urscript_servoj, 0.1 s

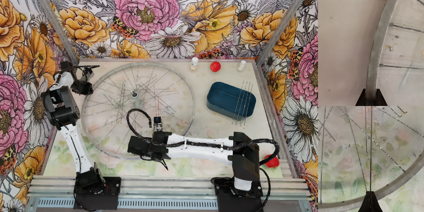R joints 77 106 86 -63 30 72, 162 37 134, 51 -3 -86, 5 -100 6, 1. L joints 20 137 109 -48 18 35, 498 436 20, 32 -22 -92, -30 -95 12, 12. Camera -124 29 928, 51 1 -86, 2 -100 -1
servoj([1.3526, 1.8574, 1.4986, -1.1058, 0.5247, 1.2637]) # right
rq_move(253) # right
servoj([0.3534, 2.3900, 1.8940, -0.8382, 0.3221, 0.6108]) # left
rq_move(221) # left

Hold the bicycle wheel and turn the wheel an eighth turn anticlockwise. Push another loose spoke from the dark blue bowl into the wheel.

servoj([1.2428, 1.9155, 1.5096, -1.0255, 0.5213, 1.1107]) # right
rq_move(255) # right
rq_move(234) # left
